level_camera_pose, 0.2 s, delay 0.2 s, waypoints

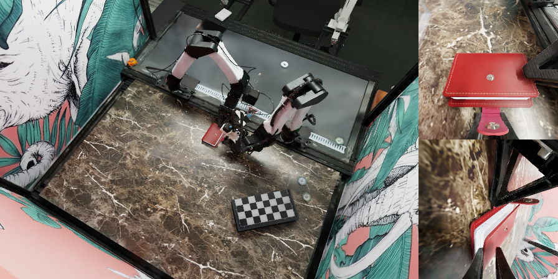R 48 1121 649, -42 57 -70, -28 -82 -50, 15. L 70 1137 574, -70 58 41, 50 -1 87, 21. Camera 1150, 0 89 45, 100 1 0
R512780412458557430472418450015 L517784393430558541550499587021

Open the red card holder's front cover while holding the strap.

R512777411459557429473418450016 L517784393430558541550500586015
